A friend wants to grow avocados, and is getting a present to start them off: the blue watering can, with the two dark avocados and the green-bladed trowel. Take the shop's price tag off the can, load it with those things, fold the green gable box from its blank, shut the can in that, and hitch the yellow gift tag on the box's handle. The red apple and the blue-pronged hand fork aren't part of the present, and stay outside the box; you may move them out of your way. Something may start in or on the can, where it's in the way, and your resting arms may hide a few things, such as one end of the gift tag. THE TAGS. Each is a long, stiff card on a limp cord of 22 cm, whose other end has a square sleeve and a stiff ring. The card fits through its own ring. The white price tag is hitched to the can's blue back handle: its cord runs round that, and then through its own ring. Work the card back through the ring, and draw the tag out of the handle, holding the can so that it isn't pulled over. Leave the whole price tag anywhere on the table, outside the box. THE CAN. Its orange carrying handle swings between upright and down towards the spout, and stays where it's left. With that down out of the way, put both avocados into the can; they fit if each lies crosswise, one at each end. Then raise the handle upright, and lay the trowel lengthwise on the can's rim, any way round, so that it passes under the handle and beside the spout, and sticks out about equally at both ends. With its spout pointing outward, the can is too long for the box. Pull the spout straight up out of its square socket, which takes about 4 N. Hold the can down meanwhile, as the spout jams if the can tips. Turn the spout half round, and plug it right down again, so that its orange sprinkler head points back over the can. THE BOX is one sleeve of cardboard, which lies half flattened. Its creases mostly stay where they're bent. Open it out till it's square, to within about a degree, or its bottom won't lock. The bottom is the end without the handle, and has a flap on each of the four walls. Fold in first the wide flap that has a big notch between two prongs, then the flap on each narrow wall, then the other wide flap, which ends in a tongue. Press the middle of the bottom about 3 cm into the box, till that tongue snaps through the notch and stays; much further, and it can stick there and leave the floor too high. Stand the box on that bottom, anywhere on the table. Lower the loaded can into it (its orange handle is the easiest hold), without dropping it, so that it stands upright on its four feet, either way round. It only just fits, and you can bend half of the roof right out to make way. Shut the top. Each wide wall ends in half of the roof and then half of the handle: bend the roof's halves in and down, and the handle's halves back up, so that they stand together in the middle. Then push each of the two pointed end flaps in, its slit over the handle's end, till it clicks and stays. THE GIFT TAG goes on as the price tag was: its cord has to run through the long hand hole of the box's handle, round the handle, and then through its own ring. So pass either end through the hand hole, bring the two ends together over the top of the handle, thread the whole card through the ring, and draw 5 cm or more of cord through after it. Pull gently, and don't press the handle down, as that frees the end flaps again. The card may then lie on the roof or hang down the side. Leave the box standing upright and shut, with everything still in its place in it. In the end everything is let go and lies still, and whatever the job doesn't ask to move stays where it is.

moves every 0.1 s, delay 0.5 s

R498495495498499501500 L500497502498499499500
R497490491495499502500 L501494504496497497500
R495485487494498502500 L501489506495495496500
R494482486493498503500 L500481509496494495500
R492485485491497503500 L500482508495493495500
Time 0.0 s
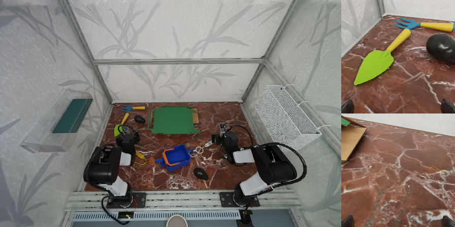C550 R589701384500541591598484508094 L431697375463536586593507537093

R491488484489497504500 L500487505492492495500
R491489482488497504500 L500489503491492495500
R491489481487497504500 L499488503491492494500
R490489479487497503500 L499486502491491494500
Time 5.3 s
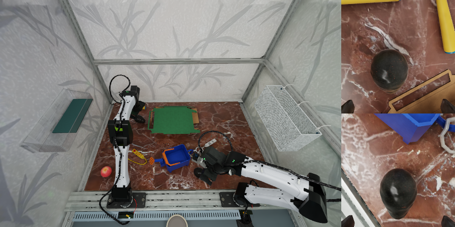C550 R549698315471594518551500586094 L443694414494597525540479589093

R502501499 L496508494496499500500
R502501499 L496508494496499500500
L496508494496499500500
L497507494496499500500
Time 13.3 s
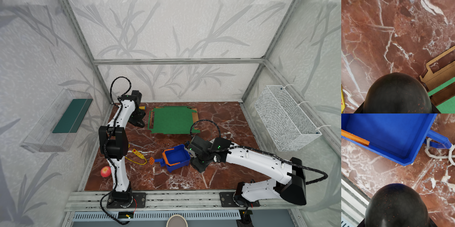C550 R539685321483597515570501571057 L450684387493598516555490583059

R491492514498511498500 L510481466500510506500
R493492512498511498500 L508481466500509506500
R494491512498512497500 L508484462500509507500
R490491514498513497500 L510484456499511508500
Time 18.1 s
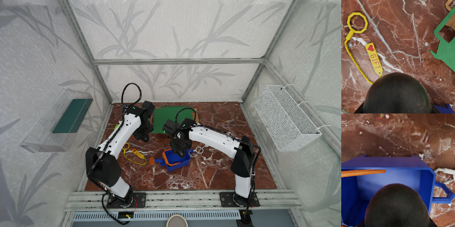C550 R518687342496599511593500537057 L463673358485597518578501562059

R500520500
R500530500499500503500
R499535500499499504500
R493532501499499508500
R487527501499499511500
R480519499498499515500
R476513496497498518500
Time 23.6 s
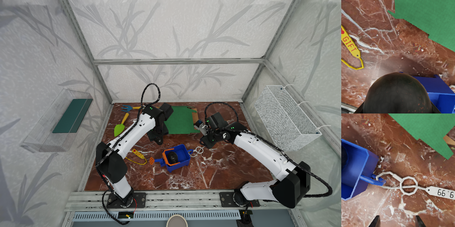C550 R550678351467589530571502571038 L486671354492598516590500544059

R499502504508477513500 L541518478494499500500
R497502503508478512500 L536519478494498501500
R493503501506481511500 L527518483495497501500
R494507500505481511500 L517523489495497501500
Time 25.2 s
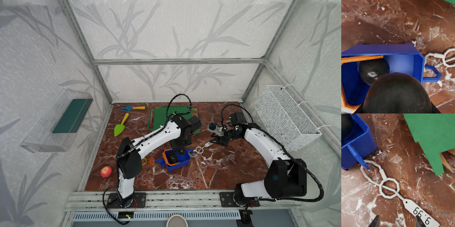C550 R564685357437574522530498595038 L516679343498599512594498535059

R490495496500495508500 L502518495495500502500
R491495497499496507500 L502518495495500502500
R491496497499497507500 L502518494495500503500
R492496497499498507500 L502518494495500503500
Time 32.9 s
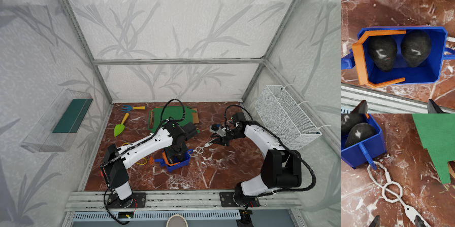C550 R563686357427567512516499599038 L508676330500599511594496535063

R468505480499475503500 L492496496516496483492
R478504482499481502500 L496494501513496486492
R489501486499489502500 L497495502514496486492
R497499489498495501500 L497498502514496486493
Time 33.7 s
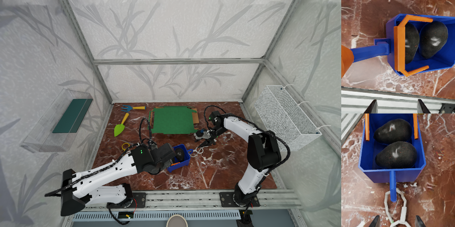C550 R542690349429566476467498594038 L494678317521592532588468534041

R499500494497499501500 L508502511505498495500
R500500494 L508501511505498495500
R500500494 L508501511505499495500
R500500494 L507500511505499496500
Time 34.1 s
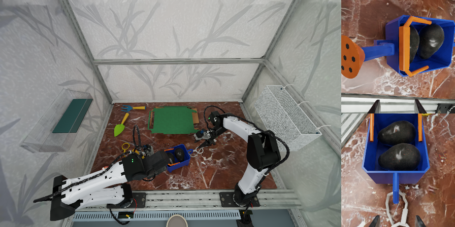C550 R542690348429566475464497593038 L492680315528588539585458532036

R500500494497500500500 L506497510505499496500
R500500494497500500500 L505495509505499497500
R500500494 L504495509504499497500
R500500494 L503495508504499498500
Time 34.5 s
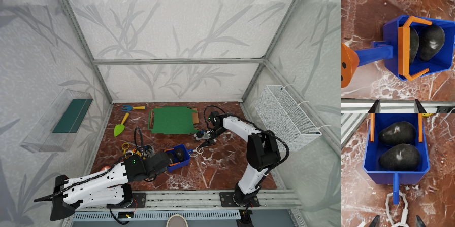C550 R542690348429566475464497593038 L493682316529587540584456532036

R500501494 L503495508504500498500
R500500494 L503496507504500498500
R500500495 L503495507504500498500
R500500494 L503495507504500498500
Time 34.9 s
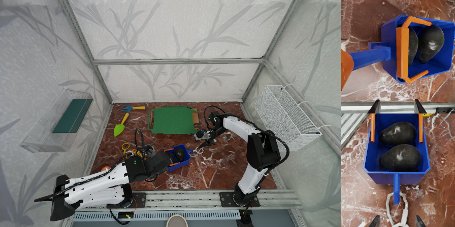C550 R542690348429565474464497593038 L494683317530586541583455532036

R500501495 L503495507504500498500
R500500495 L503495507504500498500
R500501495 L503495507504500498500
R500500495 L502496506504500498500
R500500495 L501497505503500499500
R500500495 L500498503
R500500495 L500497502
R500500495 L500498501
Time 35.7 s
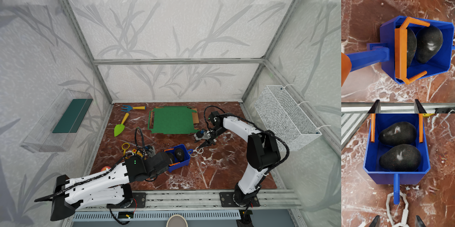C550 R542690348429565474464497593038 L494683317531585542583454532036

R500501495 L500498501
R500501496 L500498501
R500501497 L500498501
R500501497 L500498501
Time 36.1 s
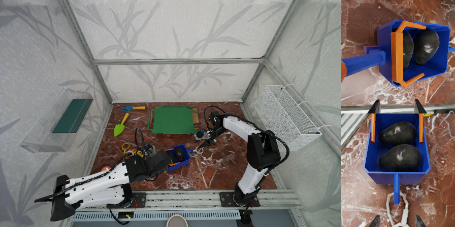C550 R542690348429565474464497593038 L495683318531584544583453531036

R500501497 L500498501
R500501497 L500498501
R500501497
R500501497
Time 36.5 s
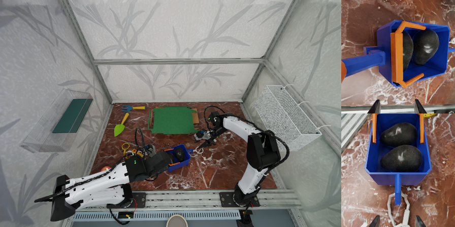C550 R542689348429565474464498593038 L495683319531584544583453531036

R500501497
R500501498
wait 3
R494508499499499504500 L502505504
R489516497497499508500 L504510507
R486522498496499510500 L505514509
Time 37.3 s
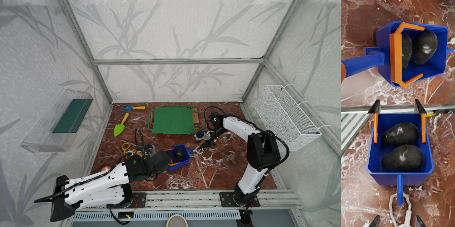C550 R542690347429565473463499593037 L495682319532584544583453531036

R485523502497499511500 L507515507
R486518505500500511500 L508513505
R487512505503500509500 L509511503
R488508505503500507500 L508512502
R489507505503500505500 L508512501
R490507505502500503500 L508512501498501499500
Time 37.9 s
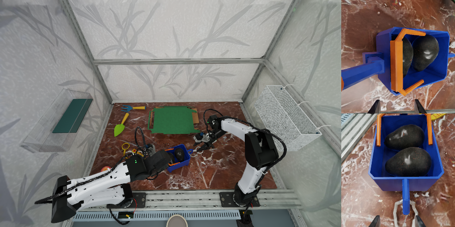C550 R540694344426559469463503593037 L494685321531583546582452532036

R492507503 L508511501498501499500
R492507503 L507511501497501499500
R493506503 L506510501497501499500
R495505504 L505508499497502499500
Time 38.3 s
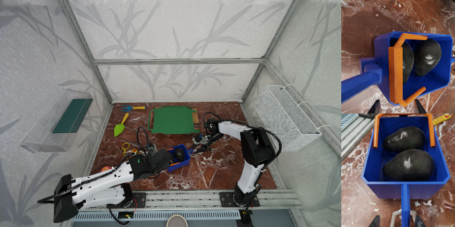C550 R537698344422553468462501593037 L496687324530583547582452531036

R497504505 L505506497498502499500
R498504505 L504505496498502499500
R499504504 L503505496498502500500
R499504504 L503505496497502500500
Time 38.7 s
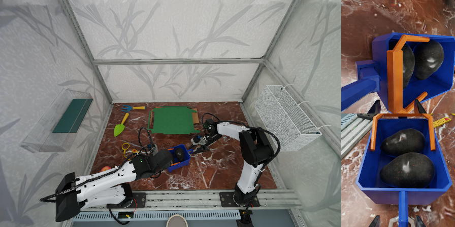C550 R534699343421552468462500592037 L497690325530583547582452532036

R499504504 L503504496497502500500
R499504504 L503504496497502500500
R499504504 L503504496497502500500
R499504503 L503504496497502500500
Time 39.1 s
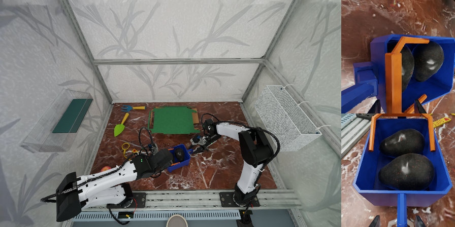C550 R534699343421552468462500593037 L497690326531583547581451532036

R499503503 L503504496498502500500
R500501502 L502503497
L501502497
L501502498
L501502498
L501502498
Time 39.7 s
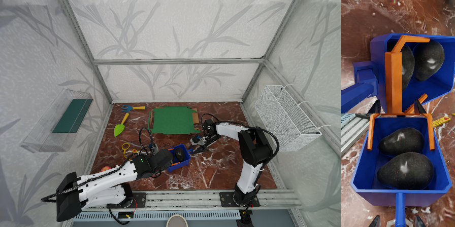C550 R533700344421552468462499593037 L498691325531583546582452531036

L501502498
L501502498
L501502498
L500502498
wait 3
R500500500500500500462 L500500500499500500486
R500500500500500500462 L500500500499500500486
R500500500500500500484 L500500499500500500492
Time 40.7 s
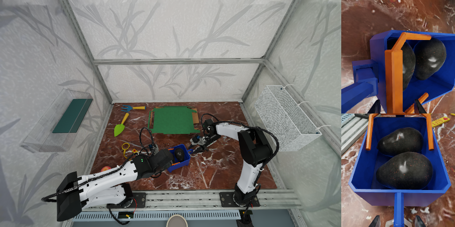C550 R533700344421552468462499593037 L498691325532583545582452531036

R500500500500500500492
R500500500501500500492
R500500500501500500492
hold
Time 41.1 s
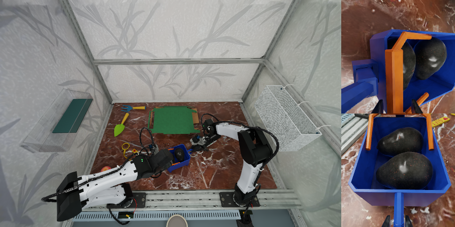C550 R533700344421552468463499593012 L498692325532584545582452531026

hold
L502494502498499504500
L504488503497499509500
L507483505496499512500
L508478506496499513500
L511477508497499511500
L513476510497499510500
L515478512498499510500
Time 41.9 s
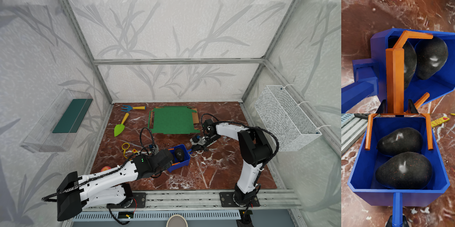C550 R533700344421552468463499593009 L498692325530585543583454532023

L516480513498499510500
L517483514498499511500
L514487513497499512500
L510490511497499514500
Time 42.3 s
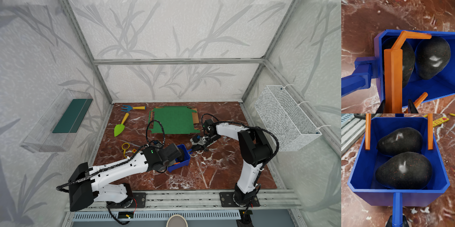C550 R533700344420552469463500593009 L500688326516592537589470534023

L506493508497499514500
L500495505498499512500
L498496503498500511500
L498496503498500510500
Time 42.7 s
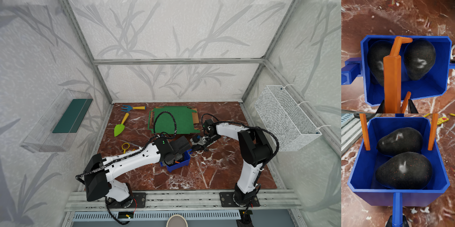C550 R533700344420552469463500593009 L507682330507594533591480535023

L500496504498500510500
L501496504498500510500
L500496504498500510500
L500496504499500510500
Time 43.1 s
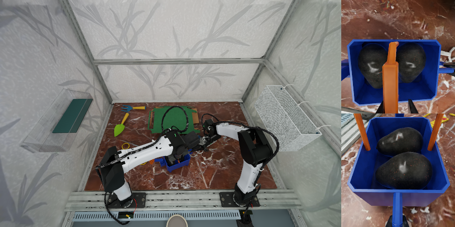C550 R533700344420552469463500593009 L511681333498596530593490536023

L498496503499500508500
L498496503501500506500
L499496503502500503500
L499496503502500503500
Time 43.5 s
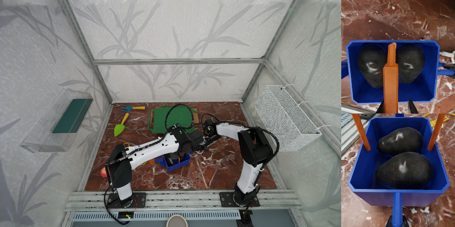C550 R533700344420552469463500593009 L514680334492596527593497536023

L499496503502500502500
L499496503502500502500
L499496503502500502500
L499496503502500502500
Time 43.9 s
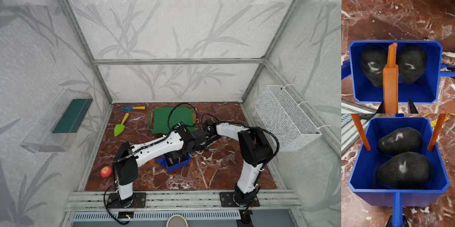C550 R533700344420552469463500593009 L514680335487596524593504536023

L499496503502500503500
L499496503502500503500
L499496503502500502500
L499496503502500502500
L499496503502500502500
L499496503502500502500
L499496503502500502500
L499496503502500502500
L496496502503500500500
L493495501504500499500
L493496501504500499477
L494495500503500499477
L499494501503500497489
L499494501502499498489
L499494502502499498489
L499494502502499498490
L499494501502499498490
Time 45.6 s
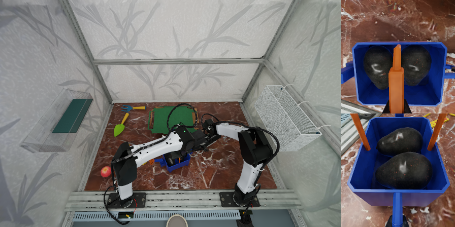C550 R533700344420552469463499593009 L512681334486596525593504536012

R500500500499500500521 L499494502502499498490
R500500500499501500521 L499494501502499498490
R500499500498501500517 L499494502502499498490
R499497499496502501500 L499494502502499498490
R499497498495502501500 L499494501502499498490
R498496498495502501500 L499494502502499498490
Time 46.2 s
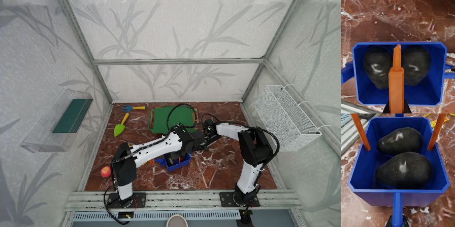C550 R533700344421552469463498593011 L512681334486596525593504536012

R506490501495502501500 L499494502502499498490
R515483504495502502500 L499494501502499498490
R522480508494504500500 L499494501502499498490
R528481509494506497500 L499494501502499498490
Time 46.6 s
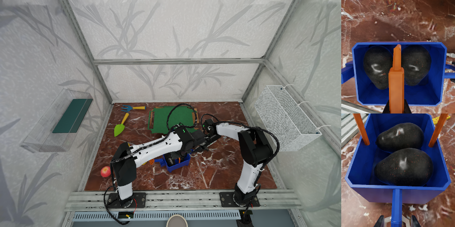C550 R534701345422554470461496592029 L512681334486596525593504536012

R523493505494509491500 L499494502502499498490
R516504502495512487500 L499494501502499498490
R511510501496514485500 L499494501
R508514502496515485500 L499494501
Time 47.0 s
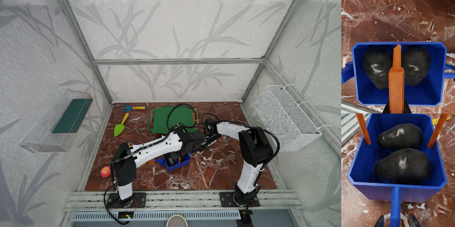C550 R535699346422555470460493592029 L512681334486596525593504536012

R505515503495514487500 L499494501
R503511503495512491500 L499494501
R502509502495511493500 L498494501
R502508502496511494500 L497494500
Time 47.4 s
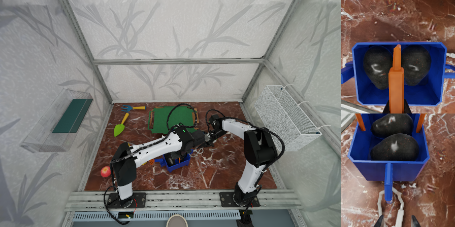C550 R542698351425563478466493594029 L512681334486596525593504536012

R502508501496511494500 L496495500
R502508501496511493500 L495497499
R502507501496510494500 L495497499
R500505499496508496500 L495497499
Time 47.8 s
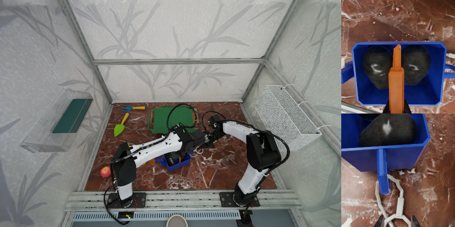C550 R544702352433573485473495596029 L513681335488596526593502536012

R500503498495507499500 L495497499
R499501496495506501500 L495497499
R499500496495505502500 L495497499
R499500495495505502500 L495497499
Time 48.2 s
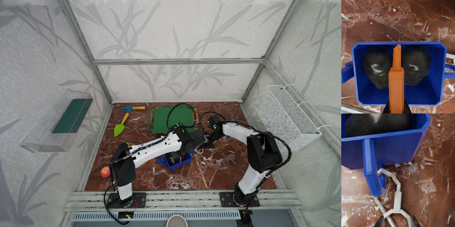C550 R545704354438578491479495598029 L514680335490596527593500536012

R499500495495505502500 L495497499
R498500495495505502500 L495498499
R498499495494504502500 L496499500
R498499495494504502500 L497500500
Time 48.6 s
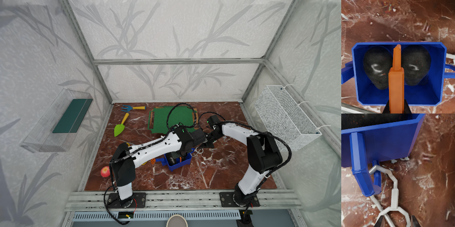C550 R546706355441580493481495598029 L514680335490596527593500536012

R498499495494504502500
R498499495494504502500
R498499495494504502500
R498499495494504502500
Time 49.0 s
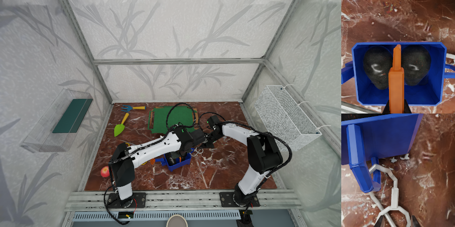C550 R546706355441580494482494598029 L513680335489596527593500536012

R498499495494504502500
R498499495495503502500
R498499495496502502500
R498499496497501503500
R498499496497501503500
R498499496497501503500
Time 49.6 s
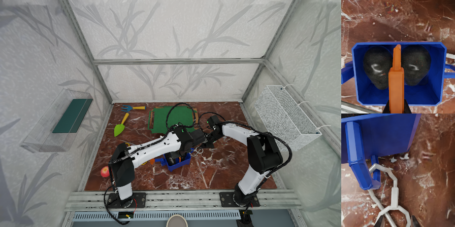C550 R546706355441581494483495598029 L513679335489596527593501536012

R487499495498500503500
R477500493498499503500 L500502500
R478507494498499503500 L501502500
R485514497 L501503500
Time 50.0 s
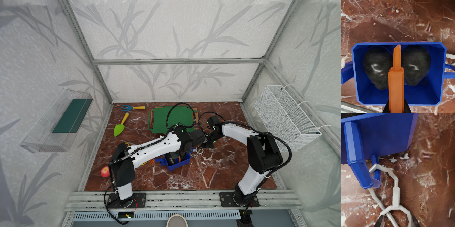C550 R546706354441581493485497599029 L513679335489596527593501536012

R495520500498501502500 L502502500
R497523501498501502500 L502503501
R498521502 L502502501
R498517502 L503502501
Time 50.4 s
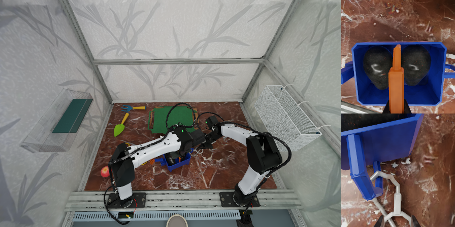C550 R543706353441580492484498599029 L512680335488596527593501536012

R498515502 L503502501
R498514501 L503502501
R499516500 L504503501
R499516500 L504503502
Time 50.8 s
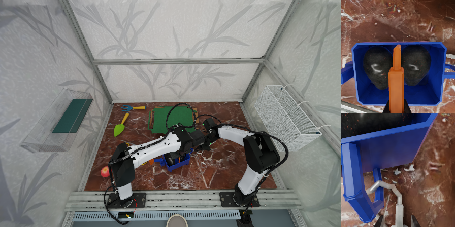C550 R540710352441580492483498599029 L512680334488596526593502536011

R499515500 L504502502
R499512500 L504502502
R499509499 L504502502
R499507499 L504502502
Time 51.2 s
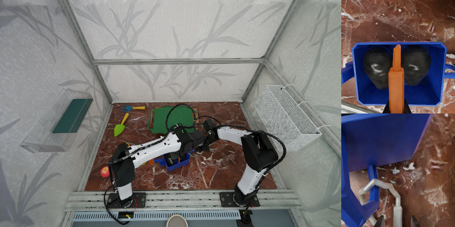C550 R540713353440580493484497599029 L512681334487596526593503536011

R499507499497501501500 L504502502
R499507499497501501500 L504502501
R500507499497501501500 L503501501
R500507499 L502501500
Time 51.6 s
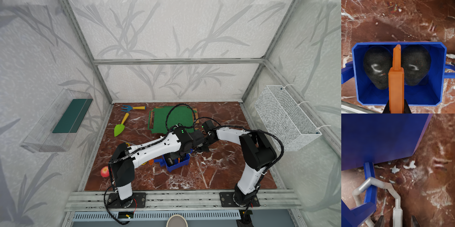C550 R540715353440580493484497599029 L512681334487596526593503536011

R500507499 L502501501
R500507499 L502501500
R500507499 L502501501
R500507499 L502501501
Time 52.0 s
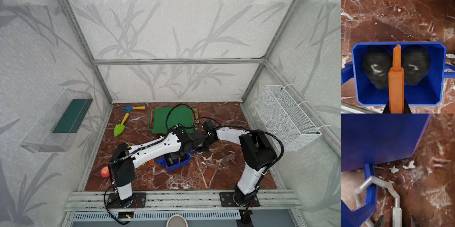C550 R540715353440580493484497599029 L512681334488596526593502536011

R500507499 L502501500
R500507499 L502501500
R499506498 L502501500
R499503498 L502501500
L502501500
L502501500
R499500499500500502491 L502501500
R499500499500500502491 L502501500
